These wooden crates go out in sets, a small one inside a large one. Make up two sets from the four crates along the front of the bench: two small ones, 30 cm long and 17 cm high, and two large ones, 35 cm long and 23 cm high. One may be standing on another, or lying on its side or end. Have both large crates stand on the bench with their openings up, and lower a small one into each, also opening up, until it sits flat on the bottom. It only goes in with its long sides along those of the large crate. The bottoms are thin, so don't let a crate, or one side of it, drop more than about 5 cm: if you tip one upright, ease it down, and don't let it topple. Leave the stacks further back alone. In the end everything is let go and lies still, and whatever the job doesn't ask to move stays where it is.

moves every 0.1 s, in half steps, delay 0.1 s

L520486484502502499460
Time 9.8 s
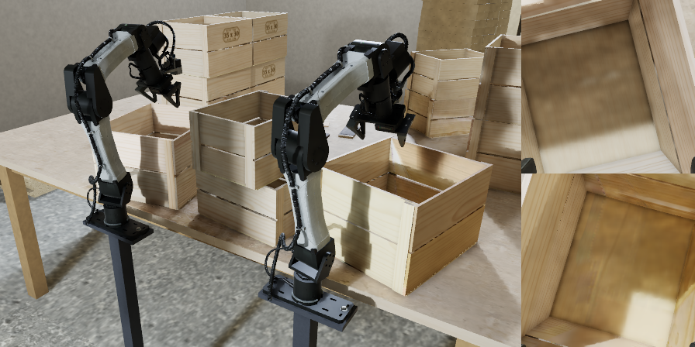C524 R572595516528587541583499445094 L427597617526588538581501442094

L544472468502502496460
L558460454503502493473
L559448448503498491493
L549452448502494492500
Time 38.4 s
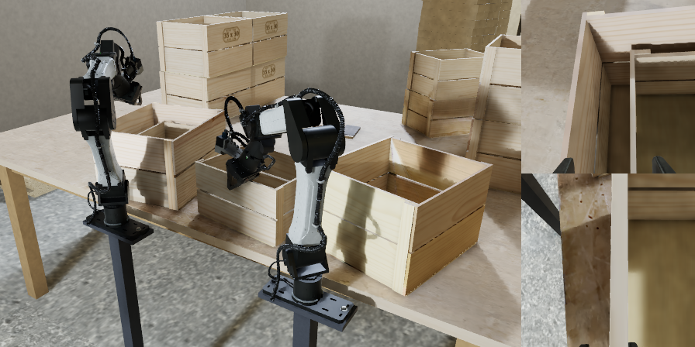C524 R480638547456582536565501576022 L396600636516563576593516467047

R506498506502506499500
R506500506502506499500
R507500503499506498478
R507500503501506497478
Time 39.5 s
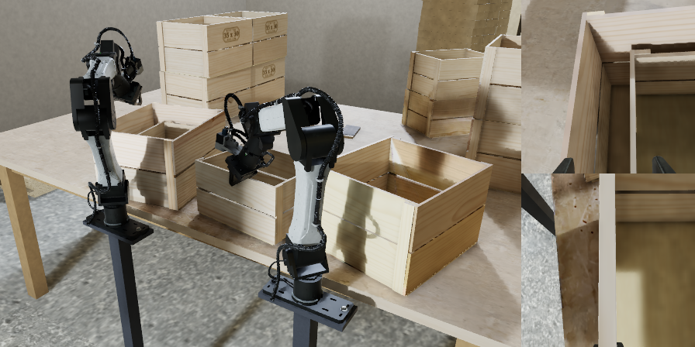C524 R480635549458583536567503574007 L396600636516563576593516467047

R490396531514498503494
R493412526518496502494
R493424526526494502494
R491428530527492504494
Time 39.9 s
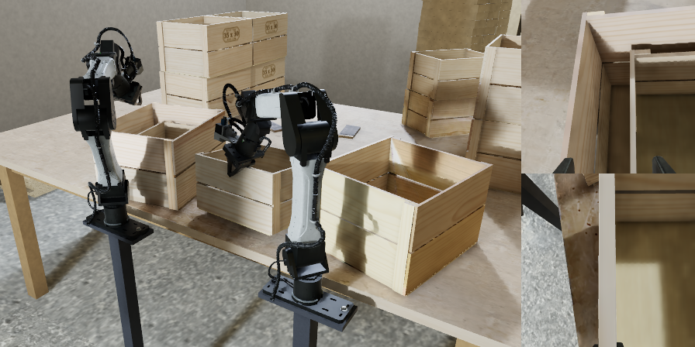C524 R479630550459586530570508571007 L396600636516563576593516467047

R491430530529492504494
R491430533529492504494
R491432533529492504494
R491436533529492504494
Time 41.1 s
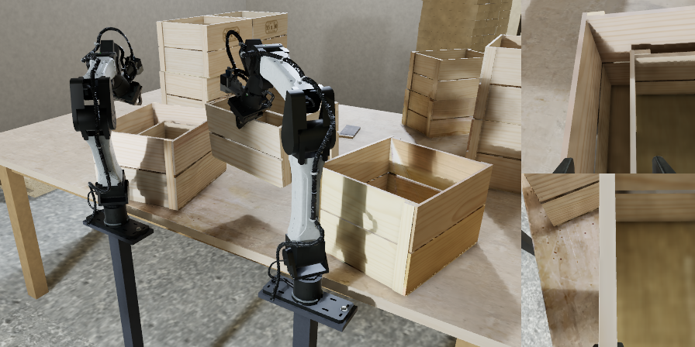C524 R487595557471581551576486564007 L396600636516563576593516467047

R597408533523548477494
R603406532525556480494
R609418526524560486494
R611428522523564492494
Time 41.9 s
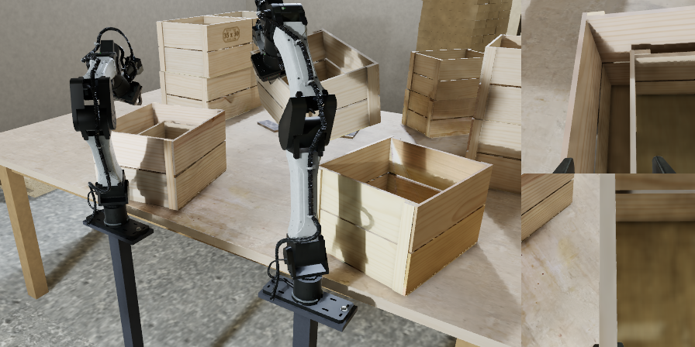C524 R509566557499569572594475525007 L396600636516563576593516467047

R591478506514552495494
R593472495514552495494
R597468490517554496494
R584468489516546494494
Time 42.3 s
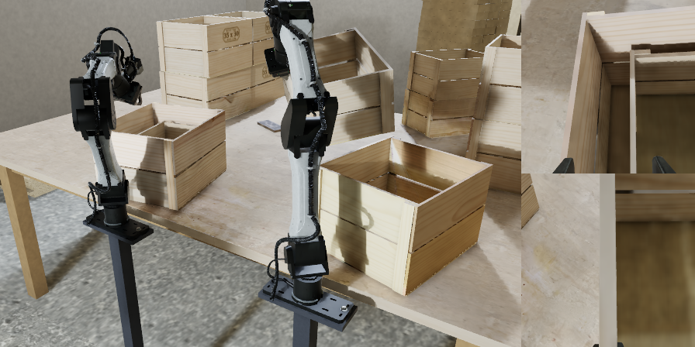C524 R519564555511567573598479504007 L396600636516563576593516467047

R598466480517552493494
R605464470517556493494
R592466472517548493494
R602468465516554492494
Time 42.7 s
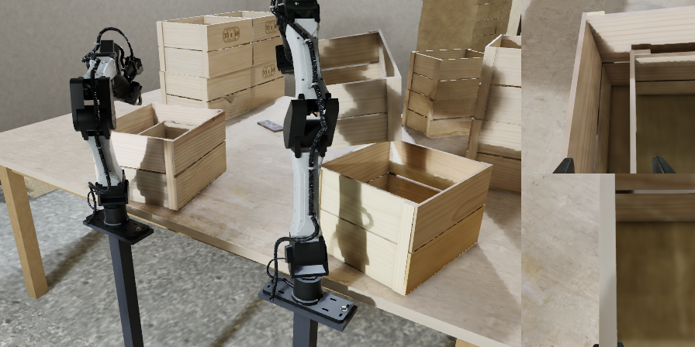C524 R527562553520566572598484487007 L396600636516563576593516467047

R609470461516558492494
R619480461514566493494
R627492463510570493494
R627502467507572493494
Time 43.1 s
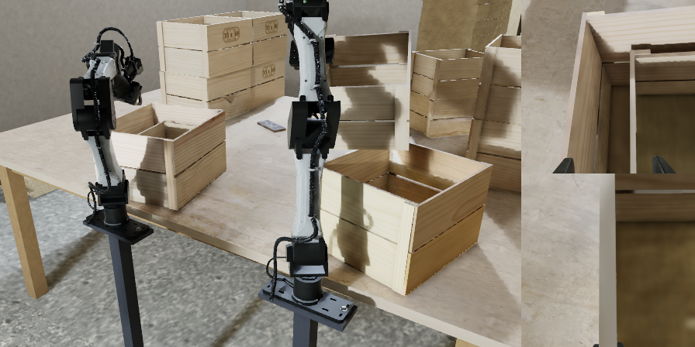C524 R538559548532563571594490466007 L396600636516563576593516467047

R622506473506568491494
R596506481503554491494
R585500483504548488494
R578494484505542487494
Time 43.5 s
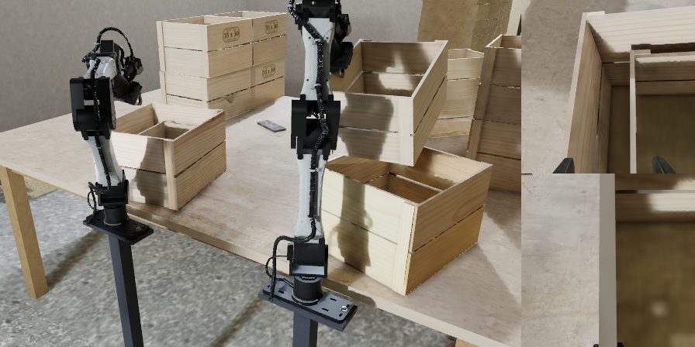C524 R550561545546564562583494445007 L396600636516563576593516467047

R578494484504542485494
R578496486504540485494
R567496489503536483494
R561496490500532483494
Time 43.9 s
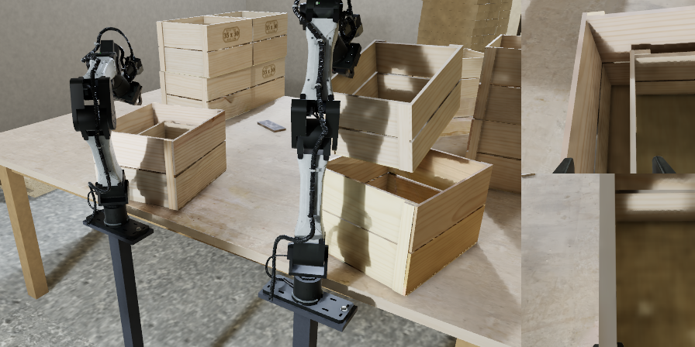C524 R556561543551564558577497436007 L396600636516563576593516467047

R557494488500528483494
R559492487499528481494
R560494486498530482494
R559496484498530482494
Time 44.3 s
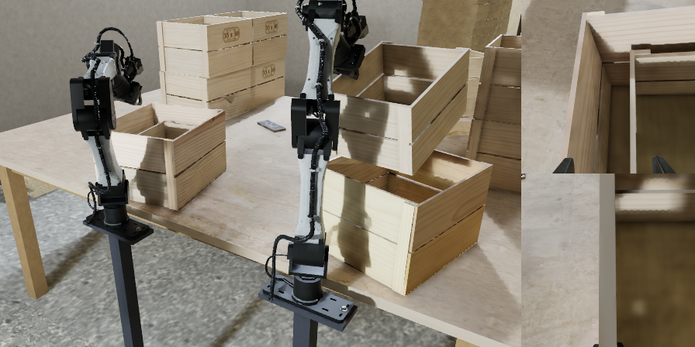C524 R559562542553564556574498433007 L396600636516563576593516467047

R556498486498528482494
R550498488495526482494
R547498490495524482494
R544496490495522482494
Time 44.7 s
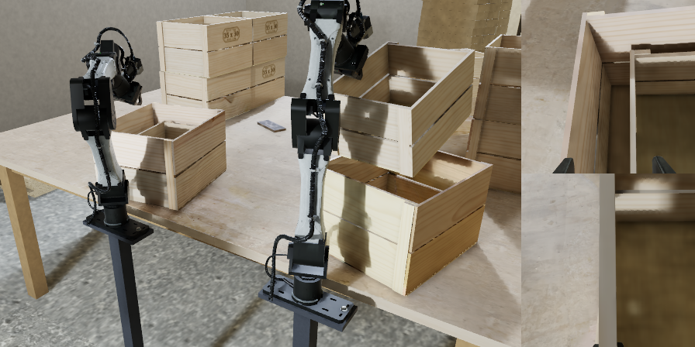C524 R560562541555563554571498430007 L396600636516563576593516467047

R542496491495522482494
R542496491495522482494
R542498491495520482494
R536498493496518483494
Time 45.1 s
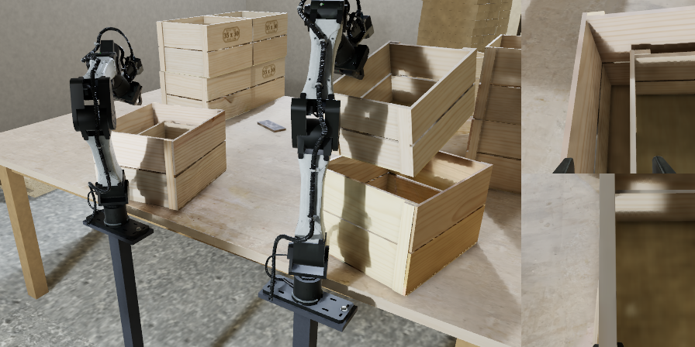C524 R562562541557563553570497428007 L396600636516563576593516467047

R528494491497514488494
R517486486499510488494
R512486485499508491494
R508488487500504493494
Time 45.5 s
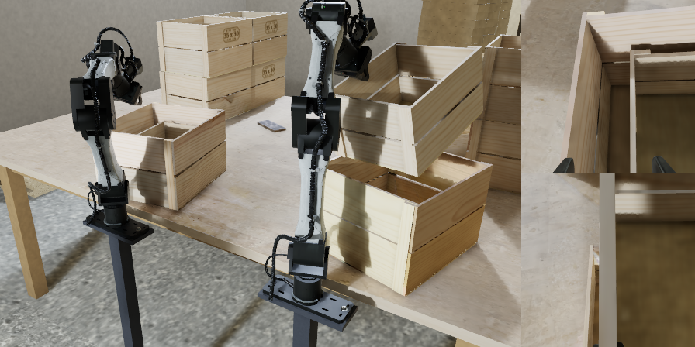C524 R565563542563561549566493425007 L396600636516563576593516467047

R503492491
R498494494
R497496495
R497498495
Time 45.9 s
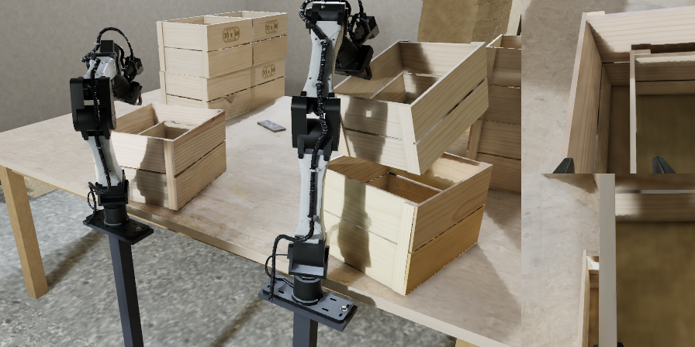C524 R566562541565559547564491423007 L396600636516563576593516467047

R497498495
R497498495
hold
R498504501
R499508503
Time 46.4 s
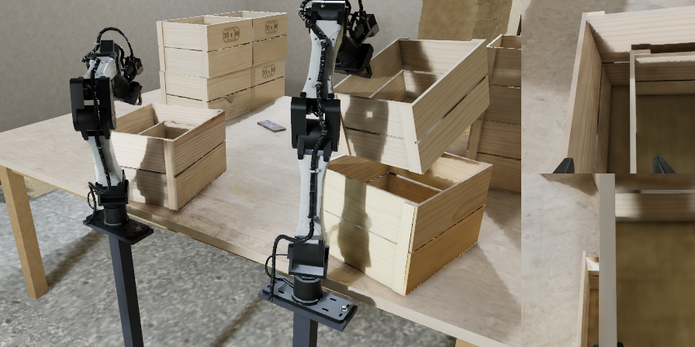C524 R566561540565558548564491424007 L396600636516563576593516467047

R501508504
R501508504
R495506511504498507494
R491506516511496512494
R490502514517494515494
R489496512521494517494
R488496511520496515494
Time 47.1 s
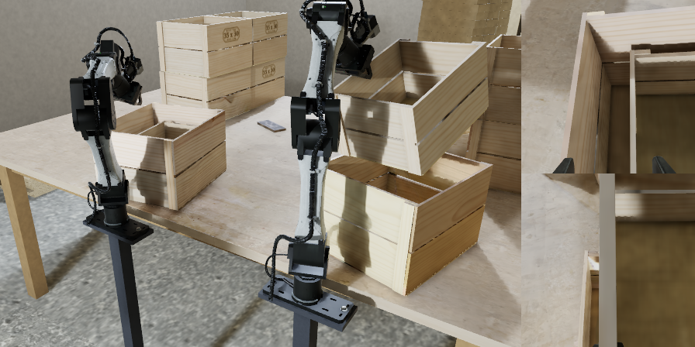C524 R566561540563559550565494424007 L396600636516563576593516467047

R491498511521496513494
R494512516515496512494
R499524520509496513494
R502530525507496514494
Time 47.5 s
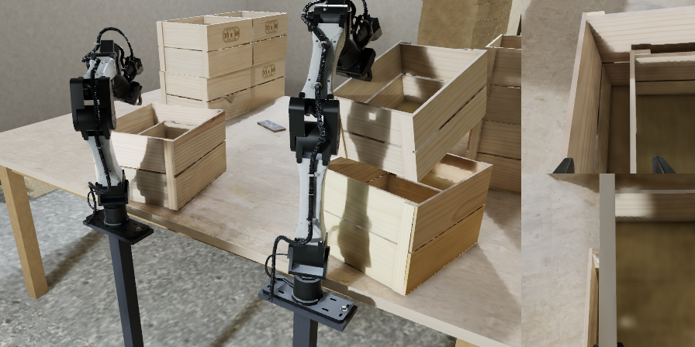C524 R566563539561560552565498424007 L396600636516563576593516467047

R503534529507496514494
R500540529507496514494
R499538527507496514494
R501536523507498514494
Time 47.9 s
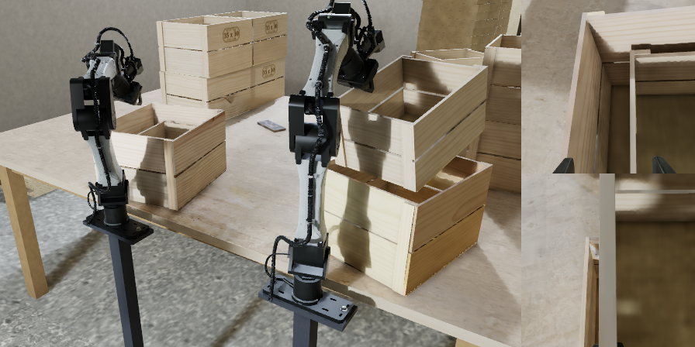C524 R568571541559565548565498424007 L396600636516563576593516467047

R503534519507500514494
R496532508508502512494
R486528497507504510494
R474520486504502507494
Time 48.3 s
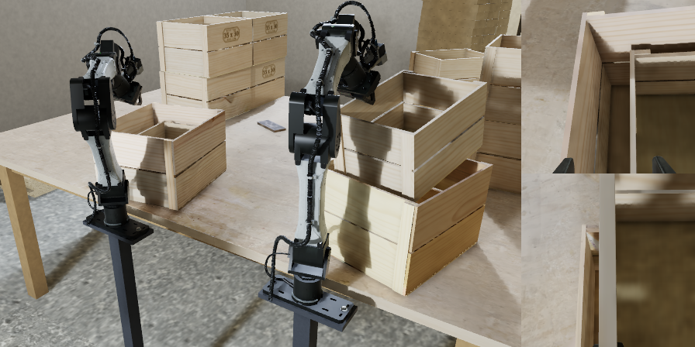C524 R570579542556569545565497424007 L396600636516563576593516467047

R468510481502502506494
R474502486505502504494
R481500493
R491504494502504503494
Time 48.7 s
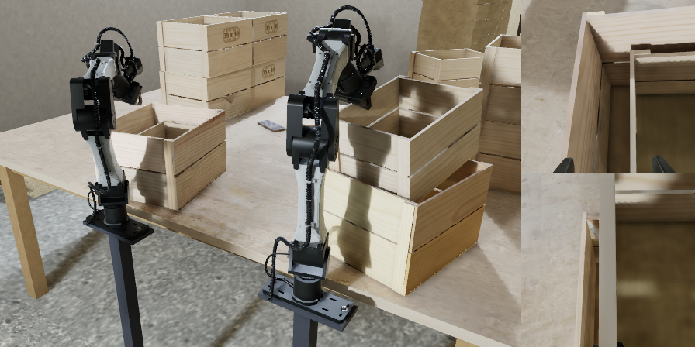C524 R567581540555570546565498424007 L396600636516563576593516467047

R495504496502504503494
R494504499501504504494
R494504499501504504494
R494502499
R496502498
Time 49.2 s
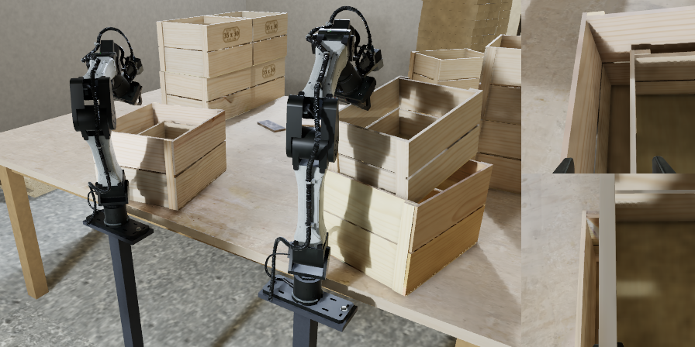C524 R566581539555570546565499424007 L396600636516563576593516467047

R494518499497500507494
R494534502492498510494
R498544508491498511494
R503548515493496512494
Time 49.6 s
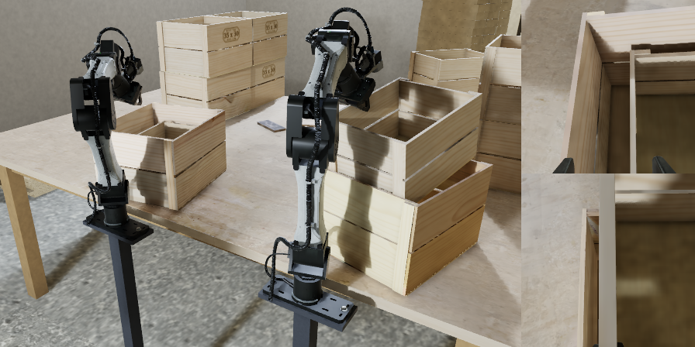C524 R566582540555570545564500423007 L396600636516563576593516467047

R504554517498496511494
R504558517502494511494
R511566517506492513494
R520566515508492512494
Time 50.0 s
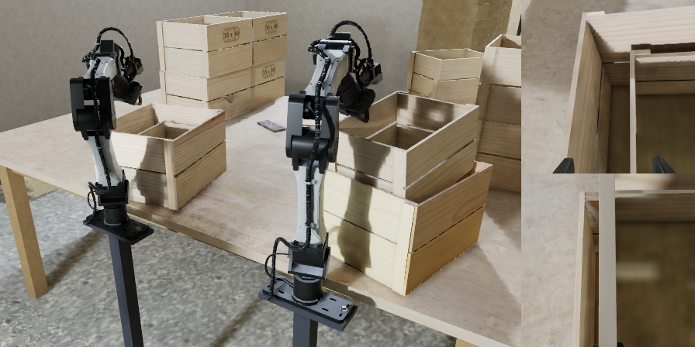C524 R567591541552574543565498424007 L396600636516563576593516467047

R516540513510494508494
R516546513508492509494
R519550514509492510494
R518544512510490508494
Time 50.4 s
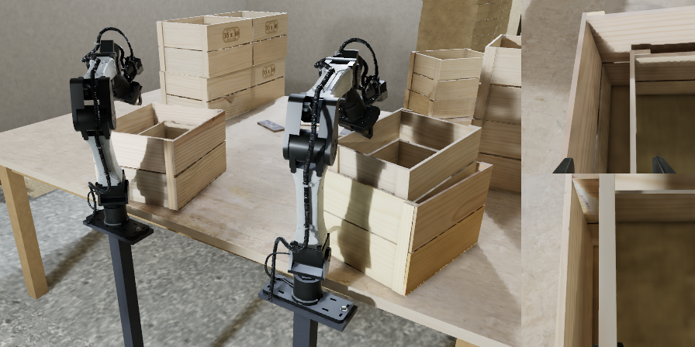C524 R570602541550576542564500423007 L396600636516563576593516467047

R516552509509490510494
R512556511512490514494
R506542513513490513494
R505548514512492511494
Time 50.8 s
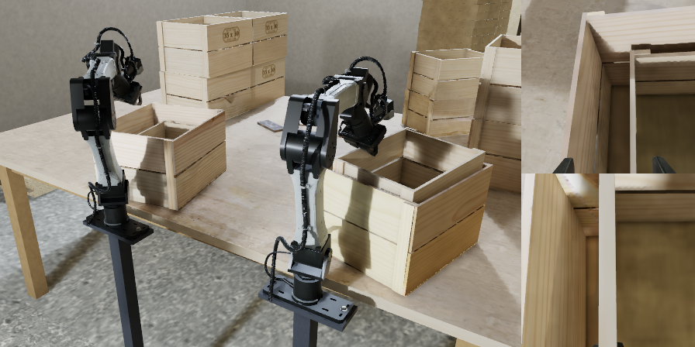C524 R574614539546579540563503422007 L396600636516563576593516467047

R505554514511494509494
R503538515510494508494
R503536512509494506494
R502536511509496503494
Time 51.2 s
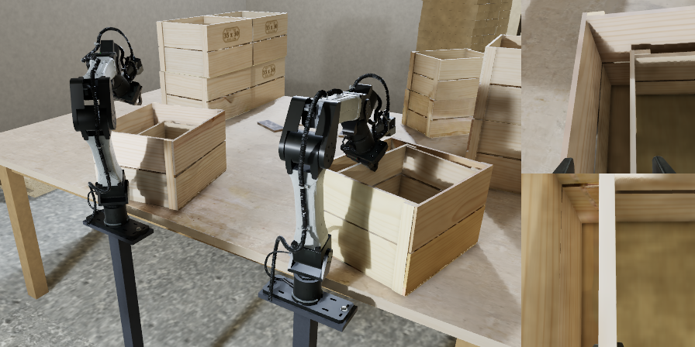C524 R574623538543581540563504423007 L396600636516563576593516467047

R503528512511496502494
R502532506506498501494
R502524503504498499494
R504516507
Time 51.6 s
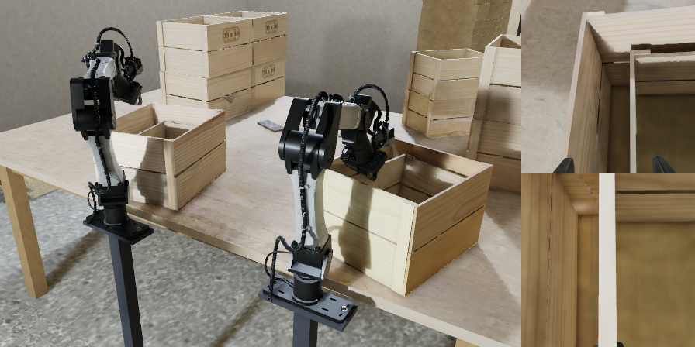C524 R574630538542582539564504423007 L396600636516563576593516467047

R505516504502498499494
R507514503501498497494
R507516503
R507516503498498497494
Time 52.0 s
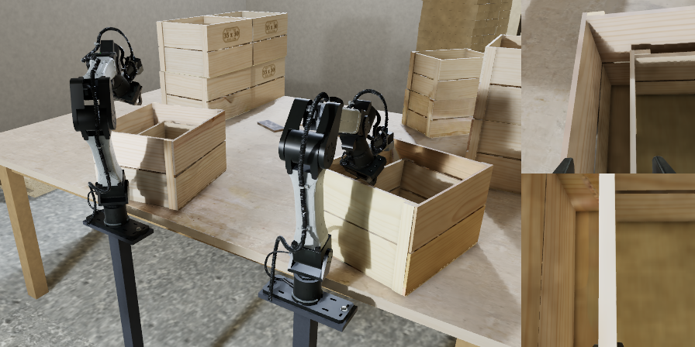C524 R574633538543582539564503423007 L396600636516563576593516467047

R506516501
R506516501497498499494
R508522497496500501494
R506526498494498502494
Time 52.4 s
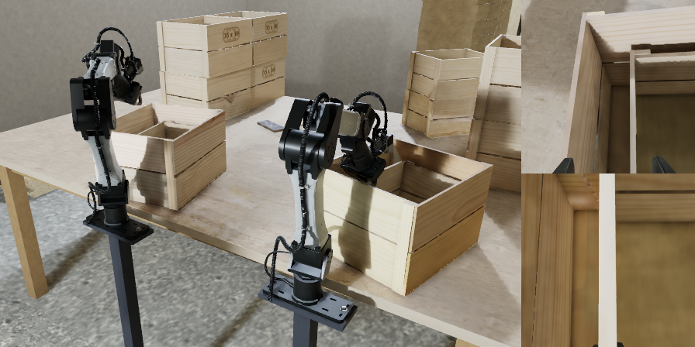C524 R575634538543582539564502423007 L396600636516563576593516467047

R504526499494498502494
R504526499
R504524499
R503522501
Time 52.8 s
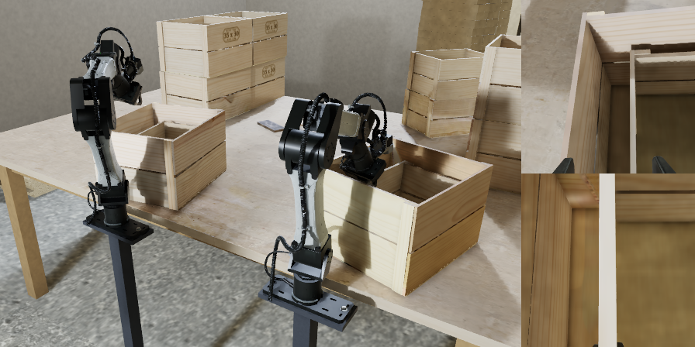C524 R575635537543582538565501424007 L396600636516563576593516467047

R504520502
R504520502
R504520502
R504520502
R503518501
R500514500
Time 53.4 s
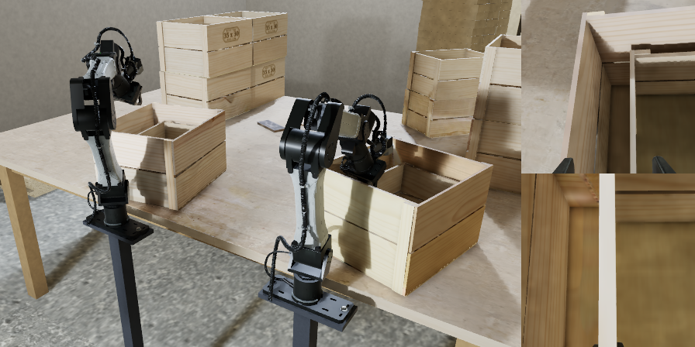C524 R575636538544582537565500424007 L396600636516563576593516467047

R497510499
R497510499
R497508499
R497508499
R497508499
R497508499
R497508499
R497508499
R497508499
R497508499
R497508499501500504524
R497508499501500504524
R493510497499500506518
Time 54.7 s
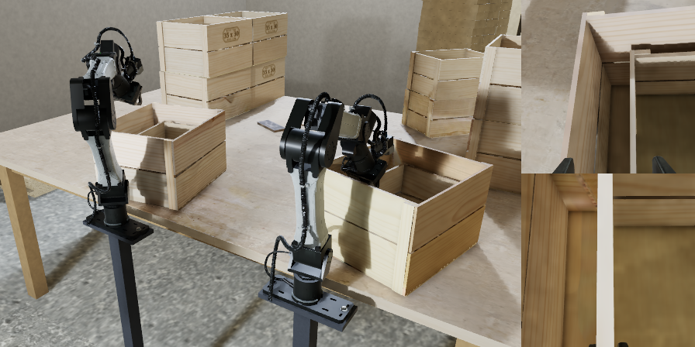C524 R578635538546580538564499424020 L396600636516563576593516467047

R472522495493498512500
R468526492490496514500
R472526490490498514500
R468494485492498513500
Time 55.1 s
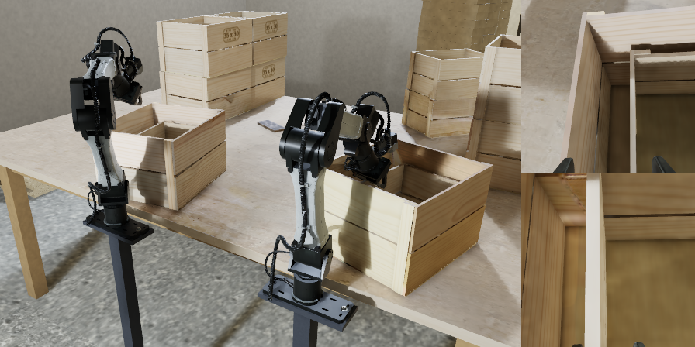C524 R579635539548578539564499423030 L396600636516563576593516467047

R468458481493498512500
R468410478497500509518
R472366480505500504518
R468342478514498500509
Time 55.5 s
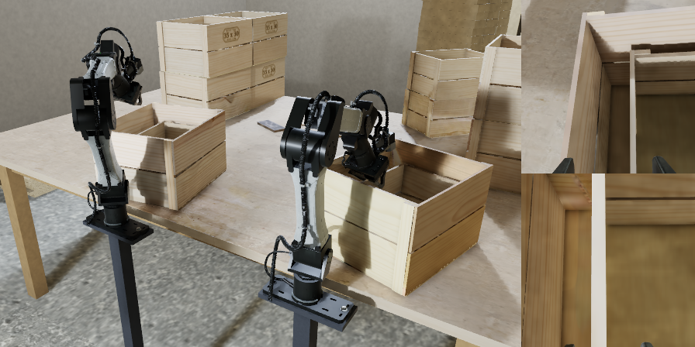C524 R576630537545582535564498424043 L396600636516563576593516467047

R463338467519498497500
R462358468524496496500
R463378474528494495500
R471424481521494498500
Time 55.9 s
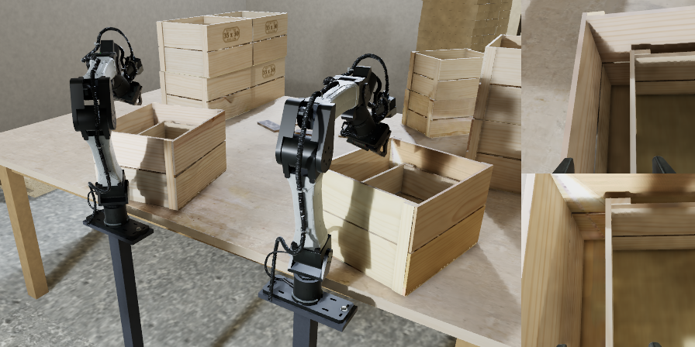C524 R574608536548575545565503424047 L396600636516563576593516467047

R477454487513496501500
R483470492508498502500
R486472493508498502500
R487470495508498502500
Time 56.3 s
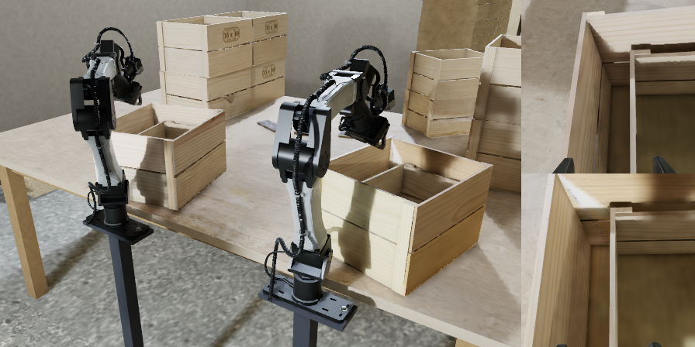C524 R572604535548573548566506425047 L396600636516563576593516467047

R487470495508498502500
R489470495508498502500
R492476496507498500500
R495488496
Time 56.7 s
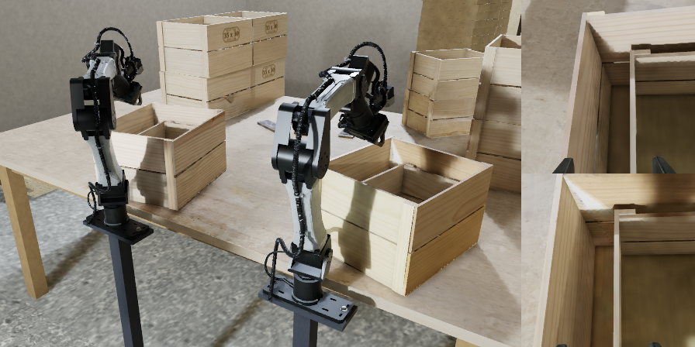C524 R571601534547572550566508426047 L396600636516563576593516467047

hold
R503504501
R503504501
R503502501
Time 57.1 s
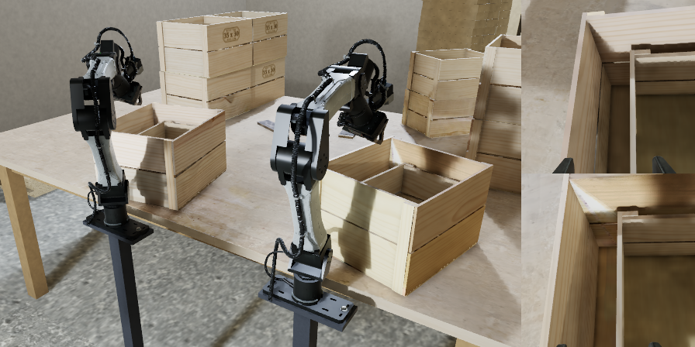C524 R570600534547572552567509426047 L396600636516563576593516467047

R503502501
R503502501
hold
hold
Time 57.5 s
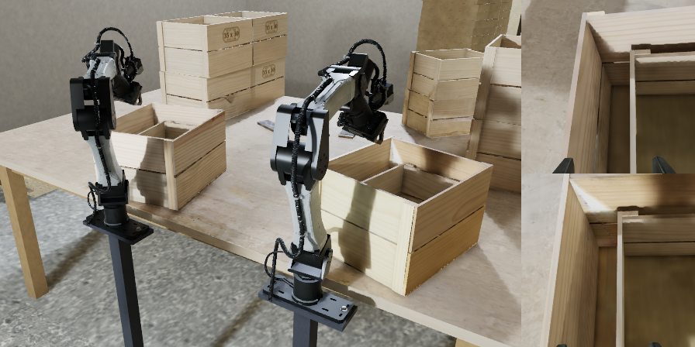C524 R570600534547572552567509426047 L396600636516563576593516467047

hold
hold
hold
hold
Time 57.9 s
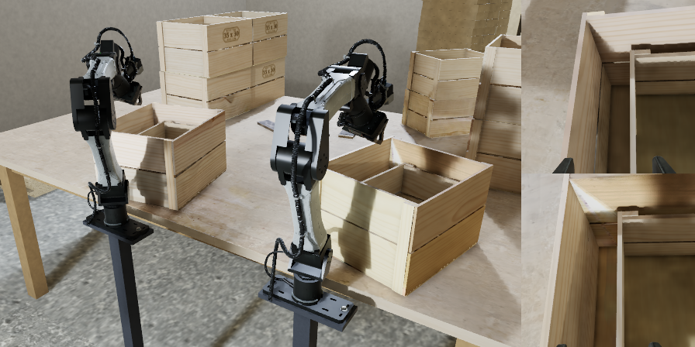C524 R570600534547572552567509426047 L396600636516563576593516467047

hold
hold
hold
hold
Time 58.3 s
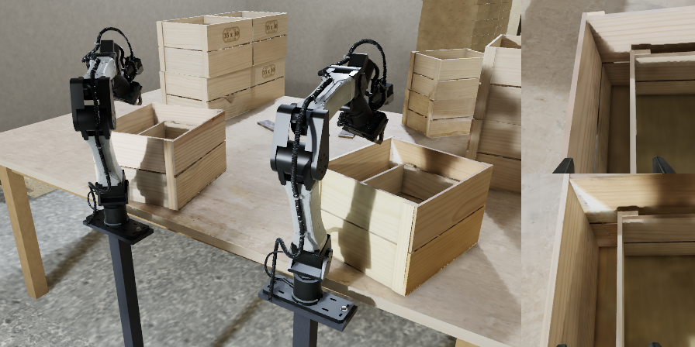C524 R570600534547572552567509426047 L396600636516563576593516467047

done
